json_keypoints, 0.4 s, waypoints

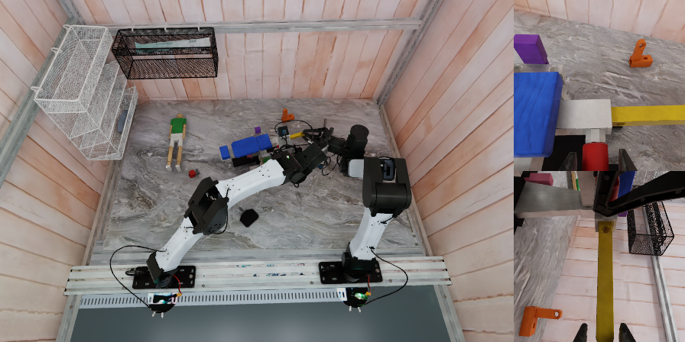R 449 -187 161, 49 87 -6, -1 7 100, 23. L 392 -94 157, 84 17 -52, 23 -97 6, 30. Camera -148 -5 966, 49 0 -87, -2 -100 -1
{"right": {"points": [390.5, -291.6, 168.1, 449.6, -188.7, 140.0, 449.1, -185.7, 182.8]}, "left": {"points": [291.8, -114.5, 219.0, 398.1, -118.4, 158.2, 386.6, -70.0, 155.3]}}

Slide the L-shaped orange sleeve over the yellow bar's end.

{"right": {"points": [371.4, -324.0, 172.6, 428.8, -220.4, 143.7, 430.0, -217.9, 186.4]}, "left": {"points": [263.8, -115.8, 240.7, 371.0, -115.8, 181.3, 359.5, -67.1, 181.6]}}
